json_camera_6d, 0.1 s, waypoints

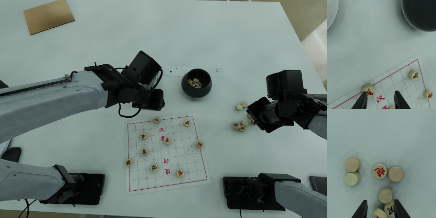R 349 29 522, 22 13 97, 51 83 -23, 36. L -20 -18 518, 40 17 90, 91 8 -41, 37. Camera 561, -1 -40 -92
{"right": {"position": [0.349, 0.029, 0.522], "rotation": [0.830, -0.545, -0.118, 0.511, 0.829, -0.228], "gripper": 0.036}, "left": {"position": [-0.020, -0.018, 0.518], "rotation": [0.143, -0.981, 0.128, 0.907, 0.078, -0.413], "gripper": 0.037}}

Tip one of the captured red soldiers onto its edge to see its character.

{"right": {"position": [0.342, 0.031, 0.536], "rotation": [0.817, -0.570, -0.082, 0.547, 0.813, -0.203], "gripper": 0.038}, "left": {"position": [-0.019, -0.019, 0.518], "rotation": [0.141, -0.983, 0.118, 0.904, 0.079, -0.419], "gripper": 0.037}}
